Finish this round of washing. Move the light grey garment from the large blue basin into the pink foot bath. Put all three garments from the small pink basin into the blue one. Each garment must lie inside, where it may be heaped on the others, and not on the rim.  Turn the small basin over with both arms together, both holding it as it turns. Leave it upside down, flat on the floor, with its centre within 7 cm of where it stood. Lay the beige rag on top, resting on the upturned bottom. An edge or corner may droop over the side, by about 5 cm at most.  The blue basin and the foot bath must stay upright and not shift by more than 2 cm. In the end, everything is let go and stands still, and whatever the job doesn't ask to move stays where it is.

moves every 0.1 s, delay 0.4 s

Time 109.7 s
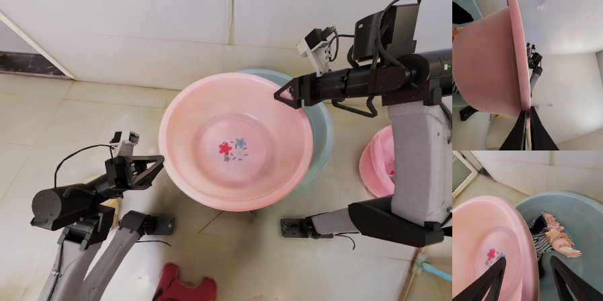C569 R542587323440566545578535551070 L465585279591481537484402490007

R504496492500503499495
R505496492499503499492
R505496492499503499492
R505494493500503499492
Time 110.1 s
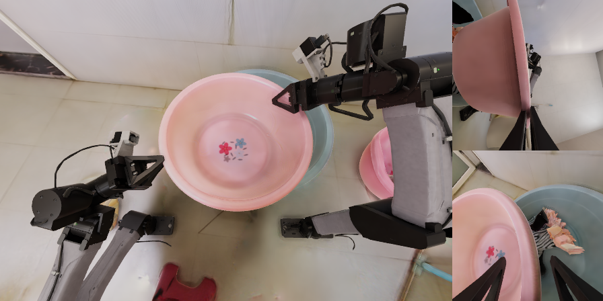C569 R542590321441569542578536550069 L465585279591481537484402490007

R504494493500502499492
R503495493500501500492
R502497495500501500492
R501498498500501500492
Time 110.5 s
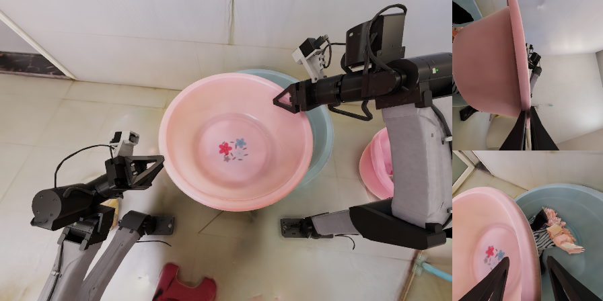C569 R542590321442569542579536550058 L465585279591481537484402490007

R500500500500500500492
R500501501499500500492
R499501501500500500492
R499500501500500500492
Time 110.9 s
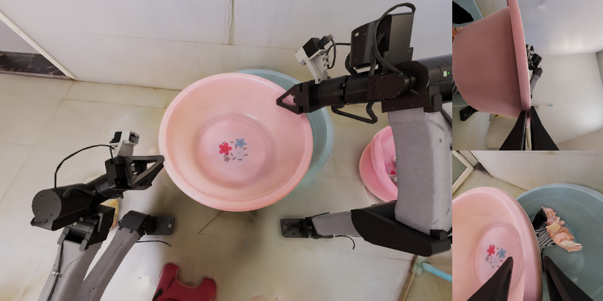C569 R543589319443569544580535549047 L465585279591481537484402490007

R499500502500500500492
R500500502500500500492
R500500502500500500492
R499500501500499501492
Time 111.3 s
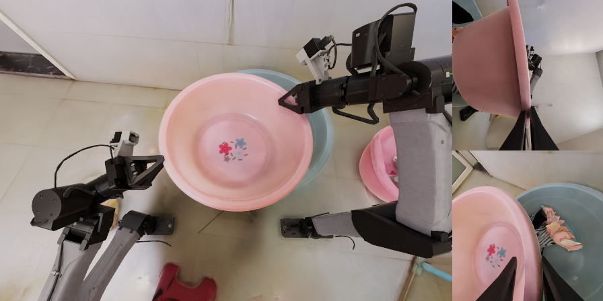C569 R543589319443570543580535548035 L465585279591481537484402490007

R498500501500499501492
R497500500499498502492
R496500500499498502492
R496500500499498502495
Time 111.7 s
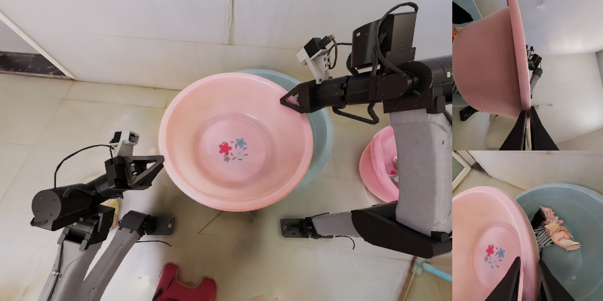C569 R544589319445570545581534547024 L465585279591481537483402489007

R496501500499498502495 L500502501
R497502500499498502506 L500502501
R497501500 L500502501
R497502500 L501502501
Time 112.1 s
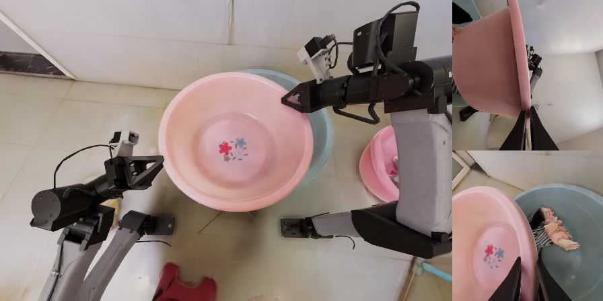C569 R544588319445570545581534547021 L465585279591480537483402489007

R497502500 L501502501
R497501500 L500502501
R497501500 L500502501
R497501500 L500502501
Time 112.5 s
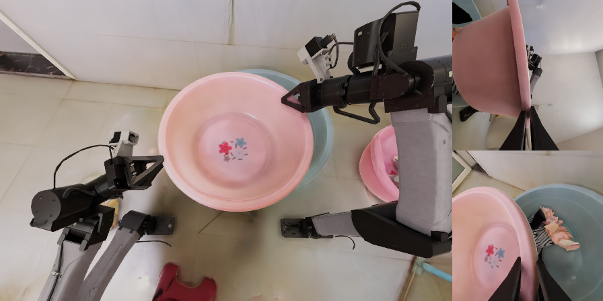C569 R544588319444570545581535547021 L465584279591480537483402489007

R498501499
R498500499
R498500499
R496495502503497501500 L500497501503499501494
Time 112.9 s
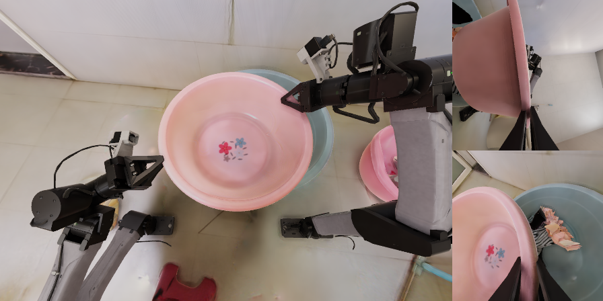C569 R544589319444570544581535547021 L465585279591480537483402489007

R494489505506496502500 L500494501507498503494
R490480511511493503500 L500487501514496507494
R487471515516491505500 L499481501520495510494
R486465516519490506500 L499476502525494512494
R486465515520489505500 L499476501526494514494
R486467514519489505500 L500477500527494515494
R486469513519489504500 L500478500528494516494
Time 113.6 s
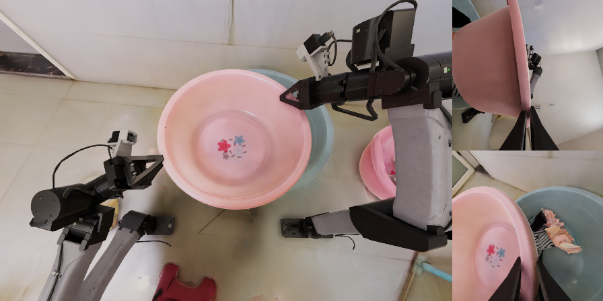C569 R542587322441567545579535550021 L464583279590480538486402484007

R488471511520490504500 L500480500528494517494
R488471511520490504500 L500480500529494517494
R488471510520491504500 L500480500529495518494
R488472510520491504500 L499481501529495518494
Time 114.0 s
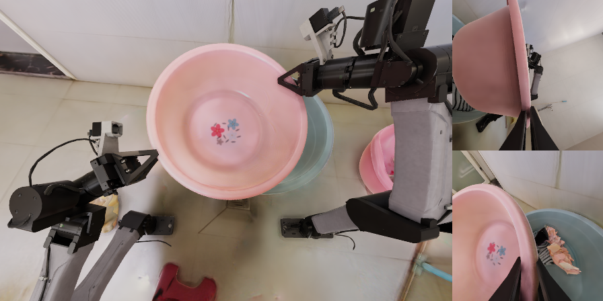C569 R539578328433554550572531562020 L464576280590481539497407463007

R488472510521492504500 L499481501529495518494
R489472510521492504500 L499482501529495518494
R489474510521493504500 L499482502529495519494
R490476510521494504500 L499483502528495519494
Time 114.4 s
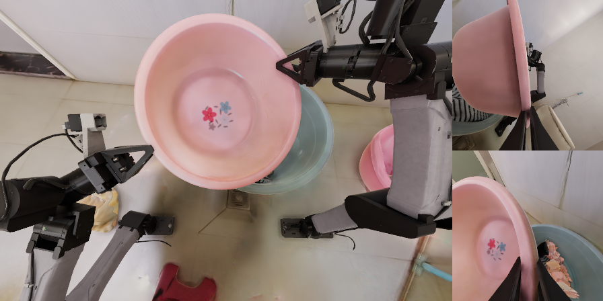C569 R536570332425541553565524572021 L463570281590484540511418443007

R490478510520495505500 L499484503528495519494
R491476508521495506500 L498484502528495519494
R492472505522496506500 L498481500530496519494
R493467502524497507500 L498479499531496520494
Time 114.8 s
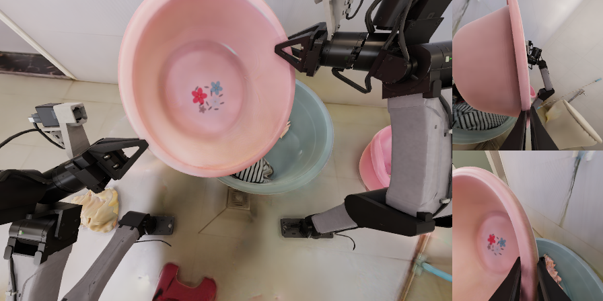C569 R533562336420527553558515580021 L463564282590488541525436427007

R494464499525498507500 L498478498532497520494
R495463498526499507500 L498478497533497521494
R496461496526500508500 L497477496534498521494
R496460494527500509500 L497477495534498521494
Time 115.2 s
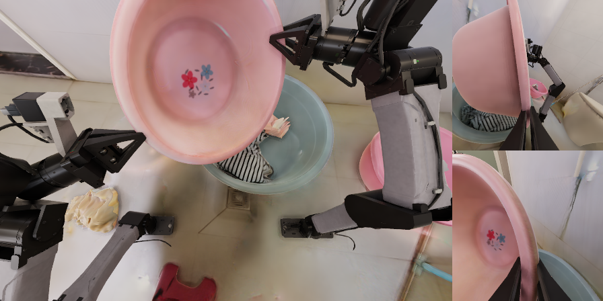C569 R530560342415514551553508585021 L462561284590495544537454419007

R497461494527501509500 L497477495534499521494
R497461493527502510500 L497477495534499521494
R497462493527503510500 L496477495533499521494
R497463493526503511500 L496478495533499521494
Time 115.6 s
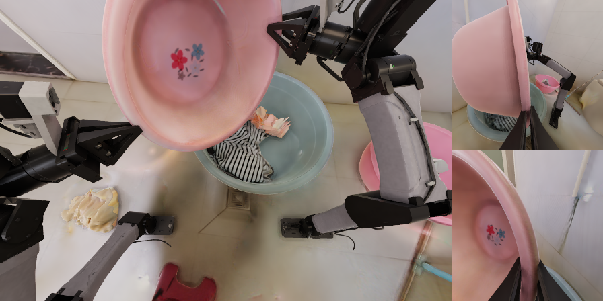C569 R527557345413500549549500587021 L462558286588502547546478414007

R497465494526504511500 L496478496533500521494
R497468496525505512500 L496480498532499521494
R497475499523505512500 L495482500531499522494
R496481503522505513500 L495485502530499522494
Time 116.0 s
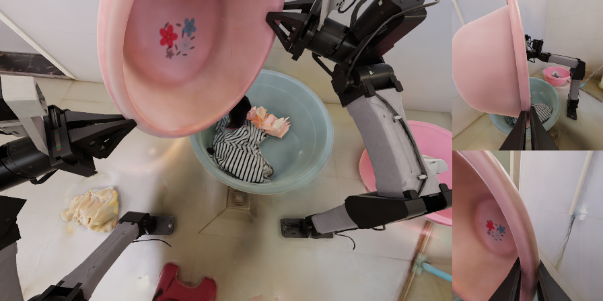C569 R526552347413484546548489587021 L461554286587507549549505413007

R495486505520505513500 L494487503529499522494
R495488505519506514500 L494488503528499522494
R496487503519506514500 L494487502528500522494
R498486501519507515500 L494487502528500522494
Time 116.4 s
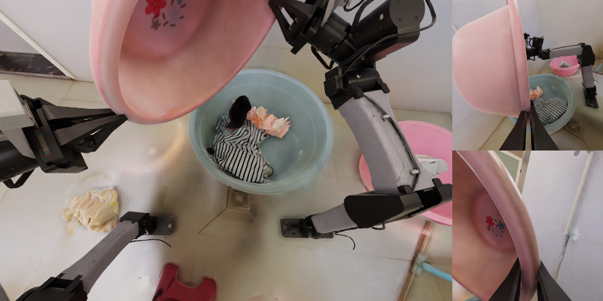C569 R525544346415467541550477584021 L460549286585510552546534418007

R498487501519507516500 L494487502528501522494
R499488501518507516500 L495488502528501522494
R499489501518507517500 L495488502527501522494
R500489501517508517500 L495488502527502522494
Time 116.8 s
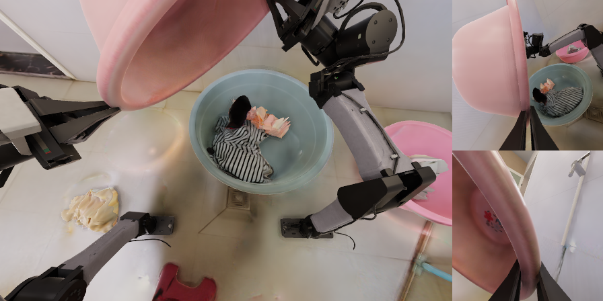C569 R524542348419454536553470579021 L459547288581515556539558428007

R501486499518508518500 L494486502528502522494
R502484497518509519500 L495486501528503522494
R503484496518509519500 L495487501528503522494
R502485496517509520500 L495488502527504522494
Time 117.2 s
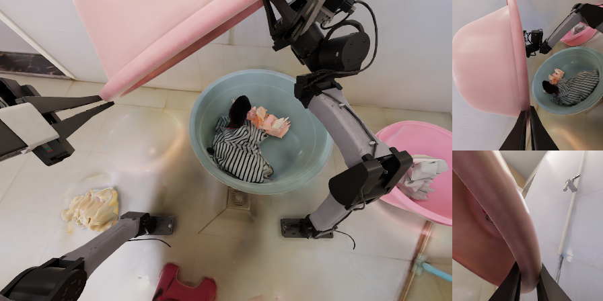C569 R522543350425441530558465574020 L457546289577520560526576441007

R502487496516508520500 L495489503526504522494
R502488497515508521500 L495489502526504522494
R504490498512508519500 L497490501523504519494
R504491499509507518500 L498491501520504516494
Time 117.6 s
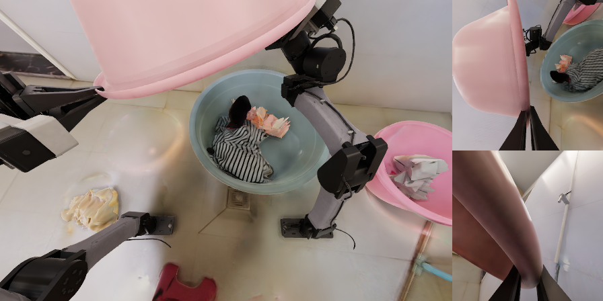C569 R520543352434428523564462567020 L455544291573522565510590458007

R505491499505506514500 L500492500514504511494
R505491500502505511500 L500492499511504507494
R503492502499504509500 L501493499509504505494
R502493504498504508500 L501494500507503504494
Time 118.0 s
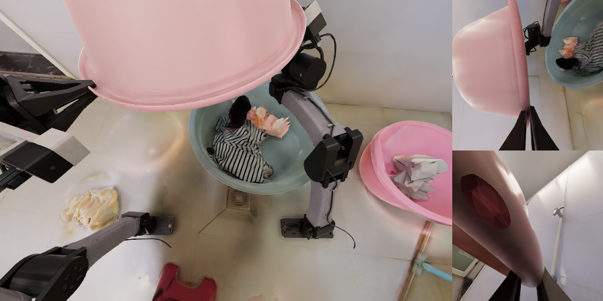C569 R519542352444418513571461558020 L453543292569523569492597476007

R502494505498504507500 L501495500506503503494
R501494505497503507500 L502495501506503503494
R501495506497503506500 L502495500505503503494
R501495506496503506500 L502495500505502502494
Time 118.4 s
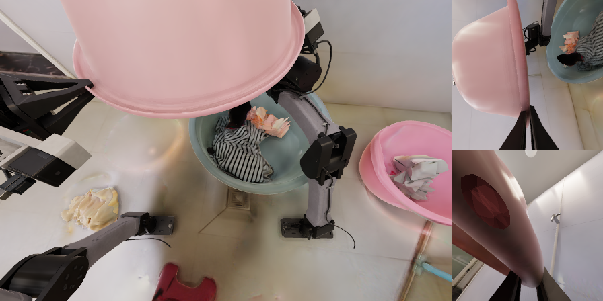C569 R520541350448415509574461555020 L453543291569522569487598482007

R501496507496503506500 L502495500505502502494
R500497508496503505500 L502497501504502502494
R500497508496502505500 L501497502503502502494
R500498508495502505500 L501497501503502502494
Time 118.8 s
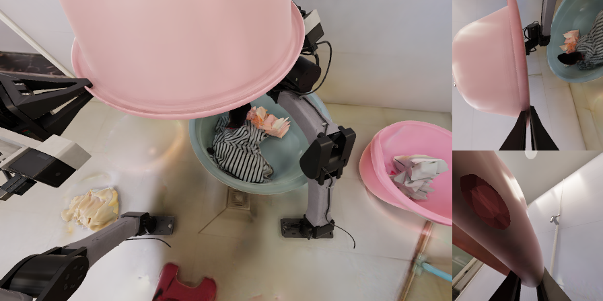C569 R520541350450414508575461554020 L453542291569521569486598484007

R500498508495502505500 L501497501503502501494
R499499509495502504500 L502499501502502501494
R499500509494502504500 L502499501502502501494
R499499509494502504537 L502499501502502501494
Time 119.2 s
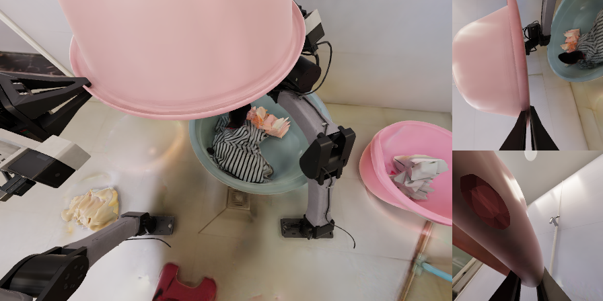C569 R520540349450413507575461553020 L453542291569521569485598486007

R499499509494502504537 L502499501
R501500510494502504521 L503500500
R505500513494502503500 L503501498
R509501514494502502500 L503503498
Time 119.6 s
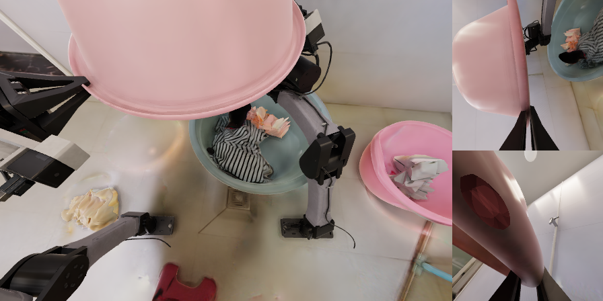C569 R520540349451413507576462553028 L453542291569521570484598486007

R508501513495502502500 L503504498497502499494
R508501510496501501500 L503505498497502499494
R512508508494502498500 L503506498496502499494
R516516506491503495500 L502505496497502499494
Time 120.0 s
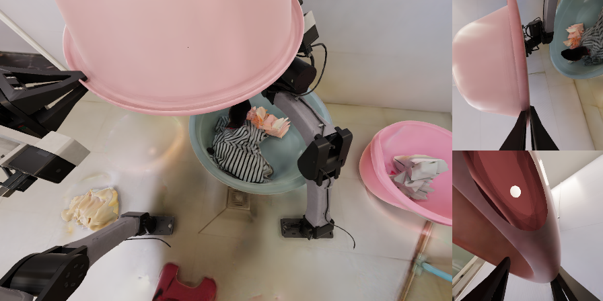C569 R517540348453412508576463553057 L452541293568519571483598490007

R527521499488506493500 L502503495
R538510482492508493500 L500497496
R535491470500506496500 L499493498502498499494
R535483462502507498500 L490500503504495499494
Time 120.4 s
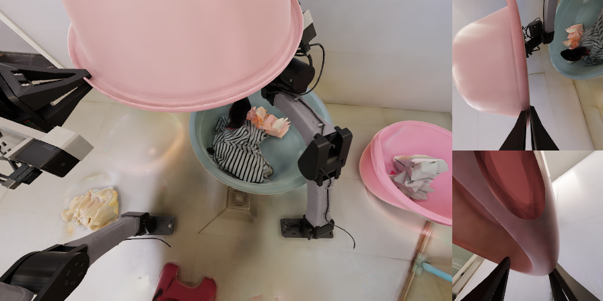C569 R518545353452414517577468555057 L453542294569521569483598488007

R534489461498508498500 L481508509504492498494
R529494467497507498500 L481508510504492498494
R533485467499509501500 L475507515507490499494
R536479467501511504500 L472509520508489499494
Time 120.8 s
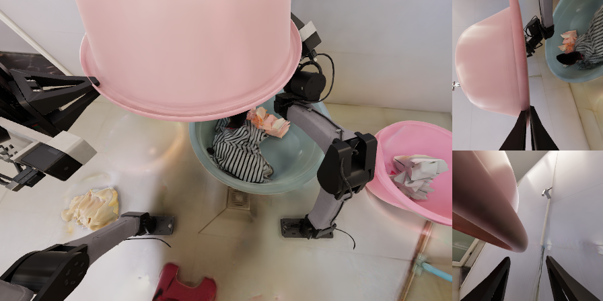C569 R526556355448424538579473556057 L454544293571523567483597484007

R536483464498512504500 L468515522508488499494
R528481469501509503500 L477505516509492500494
R528481471501509503500 L479501515511493500494
R530484472499510503500 L478501514512493500494
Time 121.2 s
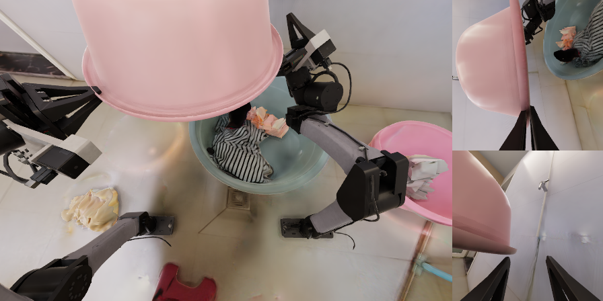C569 R533560349448432552582478553057 L448551296566523571486597481007

R533490470496511503500 L473508516512491500494
R528484472500509503500 L477503514510492500494
R528481471501509503500 L476503516510492500494
R528486473499509503500 L474503516510491499494
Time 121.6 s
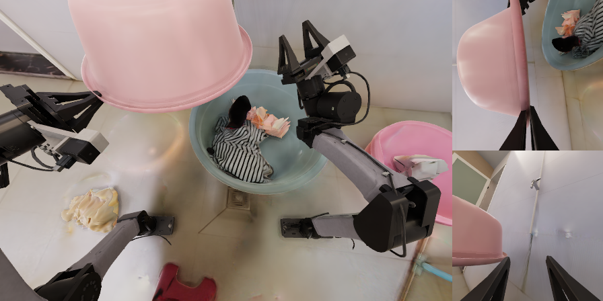C569 R540560342454437562587483547057 L440560302559523578490597479007

R532491471496510503500 L469509518509489499494
R526485473499508502500 L475503514508491499494
R526484472499509502500 L475503514509491500494
R527488473497509502500 L473505515510490500494
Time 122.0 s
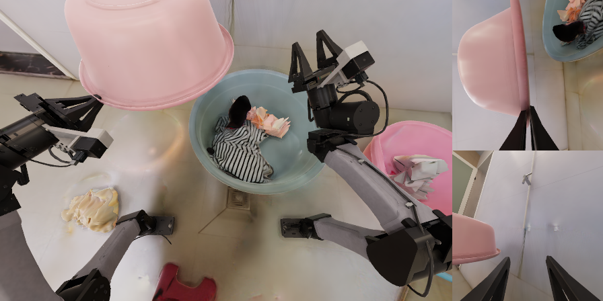C569 R547561335461443572591489540057 L433568307552520583492598481007

R530492472495510502500 L468511516509488500494
R525488475499508502500 L473504513508489500494
R524488476499508502500 L472503513509489501494
R524492477497508502500 L470505512509488502494
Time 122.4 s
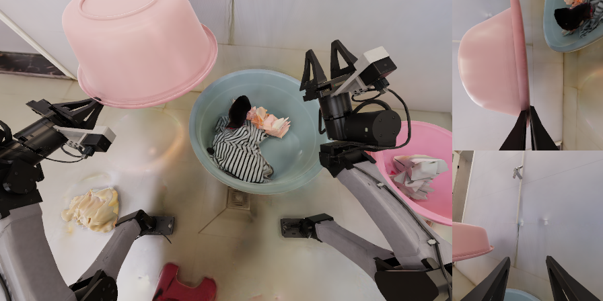C569 R554562329468450581594494533057 L425575312546518587496598482007

R528493475495510502500 L465514514509486502494
R522488476499507502500 L470508511507487502494
R519486478501506502500 L470508509508487503494
R517485481501505502500 L469508508509487504494
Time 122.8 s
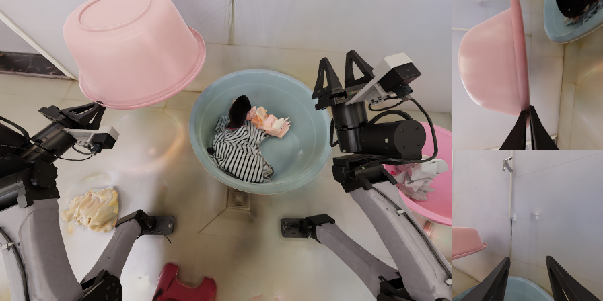C569 R561563323477459588597498525057 L419583316540516590499599483007

R518483480501506502500 L465517508508486503494
R514476480505504503500 L470510506507487503494
R509469481509502503500 L471509506507487503494
R506465484512500503500 L470510507508487504494
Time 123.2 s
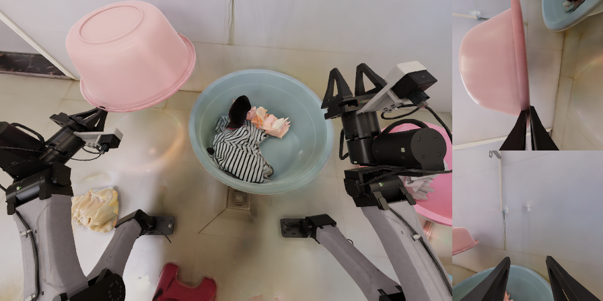C569 R567566318485469594599500516057 L413593320534515593501599484007

R505462484514500503500 L467519508507487504494
R504459484515500503500 L470513507506488503494
R503458483515499503500 L472515507506488503494
R503459484515499503500 L475516506508489504494
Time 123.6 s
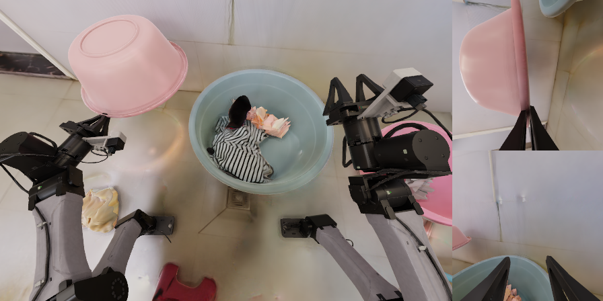C569 R570571316489479597599501512057 L407603321527515595502599484007

R502465486513499502500 L475523505508489504494
R500475490511498502500 L477516504507490503494
R499484495507498501500 L480513503507491504494
R498491498505498501500 L483512503509492505494
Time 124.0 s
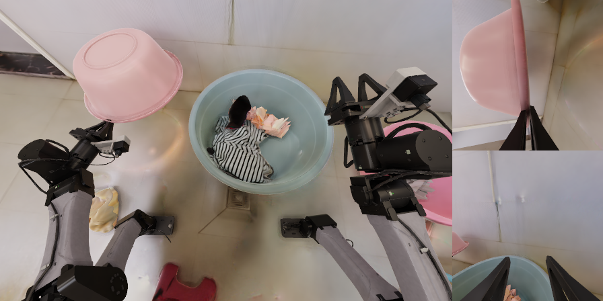C569 R571569315490477597599501511057 L402613322522515596503599484007

R497495499 L485520502509493505494
R497498500 L486515502507493504494
R498502502 L487514502508493504494
R498504502 L488511503510493506494
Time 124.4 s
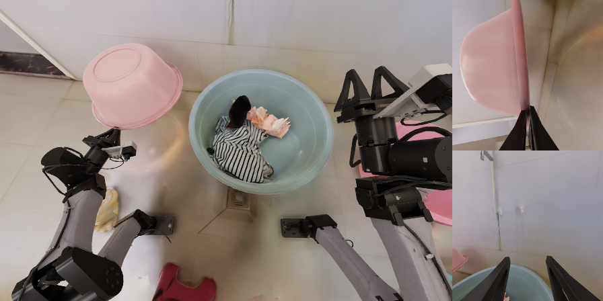C569 R572562312491468594599502510057 L400626323519516597504598483007

R499504503 L490519503509493506494
R499505503 L492524502508493505494
R499505503 L494521504508493506494
R500505503 L495512505510494507494
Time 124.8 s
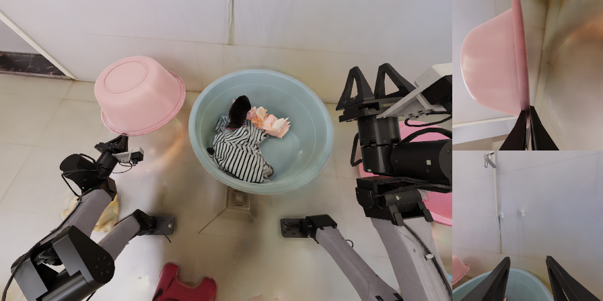C569 R572560312490465593599502512057 L400638322519517597504598482007

R500505503 L497509506509495508494
R500504503 L496508506508495509494
R500504502 L497512506503495509494
R500503501 L497514505500495509494
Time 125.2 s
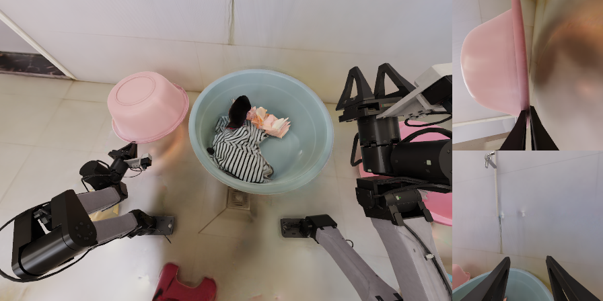C569 R572560312490465593599502512057 L402655321517521596506597478007

R500503501 L494507505500495509494
R500503501 L492508504498494508494
R500503501 L492512503496494506494
R500503501 L492517502493494505494
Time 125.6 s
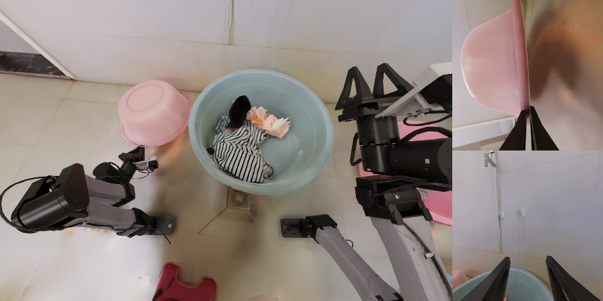C569 R572561312490465593599502512057 L404664321518524595505597474007

R500503501 L491517501493494503494
R500503501 L491520500491494502494
R500503501 L491524500490494501494
R500502501 L491526499488494500494
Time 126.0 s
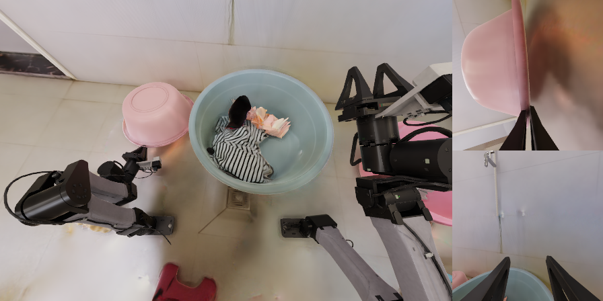C569 R572561312490465593599502512057 L406666322517526595498597474007

R500503501 L491529498487494499494
R500502501 L492532496485494499494
R500502501 L492534495484493499494
R500502500 L493534494485493499494
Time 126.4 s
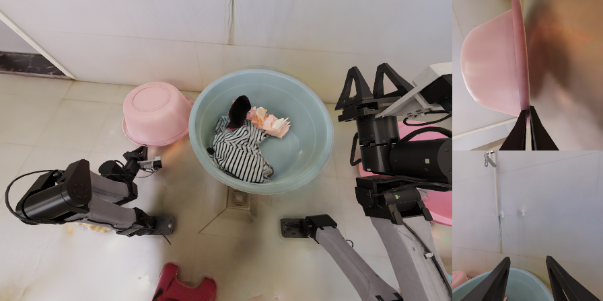C569 R572561312490465593599502512057 L406666323516527595495596474007

R500502500 L492532493486493498494
R500502501 L492530493487493498494
L492528493487493498494
L492527493487493498494
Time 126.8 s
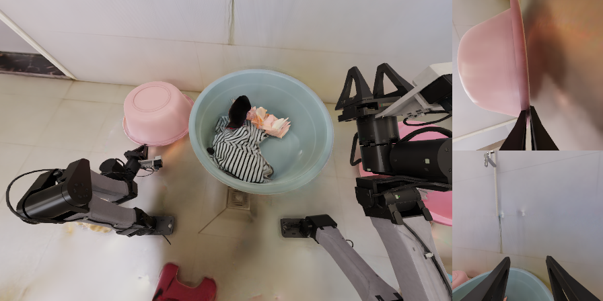C569 R572561312490465593599502512057 L406668324516529594493596472007

L491526493488493498494
L492524493489494498494
L493521494490495498494
L494519494491495498494
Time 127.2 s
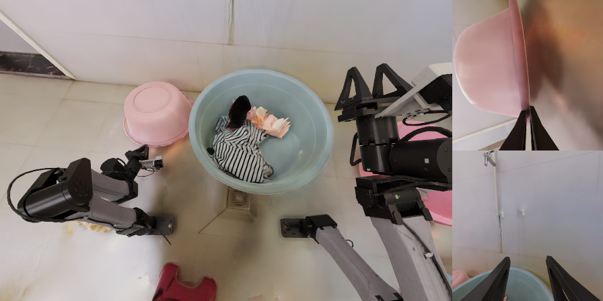C569 R572561312490466593599502512057 L406669324516531594493595470007

L495517493492496498494
L496515493493496498494
L498512494494497498494
L500511494495498498494
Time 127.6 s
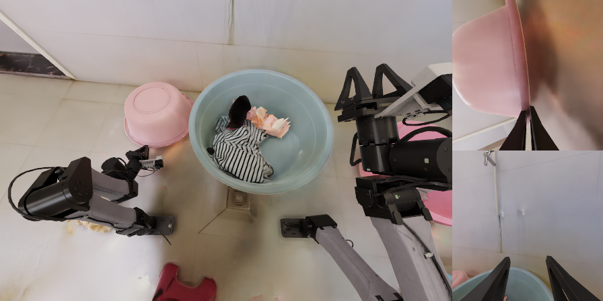C569 R572561312490466593599502512057 L405671324514533593494594467007

L501509495496499497494
L501507495497499497494
L502506496497500497494
L503505496497500497494
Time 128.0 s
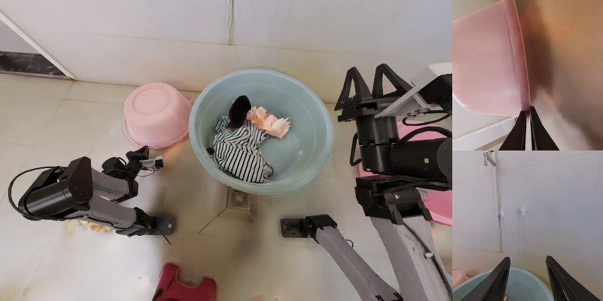C569 R572561312490466593599502512057 L404673324512536592494593464007

L503504496498500497494
L503502497
L503501497
L503501498
